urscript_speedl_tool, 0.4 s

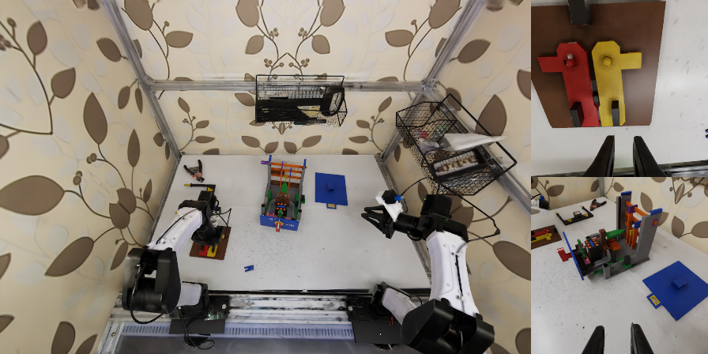R 335 648 369, -70 43 57, 64 0 77, 20. L -209 816 335, 3 100 -2, 99 -3 -15, 18. Camera 889, -1 78 63, 100 1 0

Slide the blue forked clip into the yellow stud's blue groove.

speedl(in_tool([0.000, 0.000, 0.000, 0.00, 0.00, 0.00]), a=5) # right
rq_move(197) # right
speedl(in_tool([-0.008, 0.088, -0.030, -0.02, 0.14, 0.67]), a=5) # left
rq_move(188) # left
